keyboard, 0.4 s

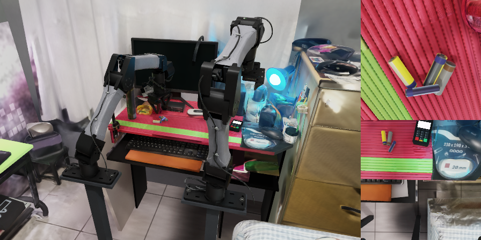R 223 353 873, 10 89 45, 97 1 -24, 92. L -95 584 1139, 3 100 5, 57 -6 82, 66. Camera 669, 0 50 87, 100 0 0

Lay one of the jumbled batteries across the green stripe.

L> q1 x1
